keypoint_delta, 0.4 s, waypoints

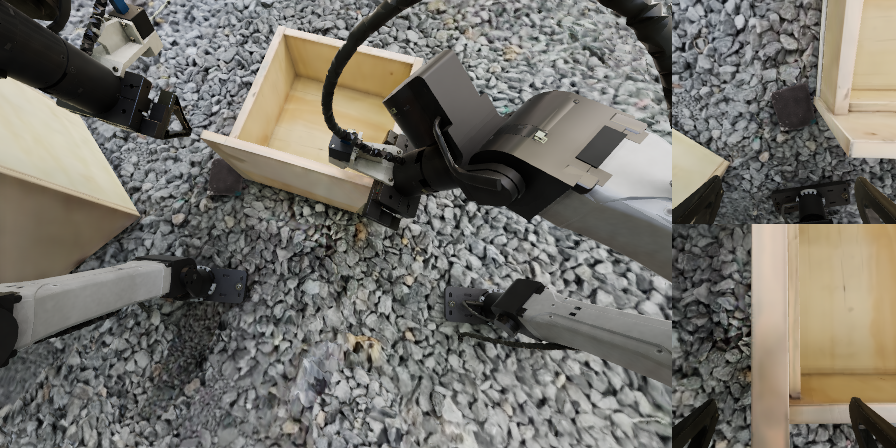R 40 401 145, -47 87 15, 31 0 95, 93. L -293 336 232, 3 98 18, 95 3 -30, 93. Camera 557, -5 98 20, 100 5 0

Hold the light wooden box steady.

R498501496525500576474500422
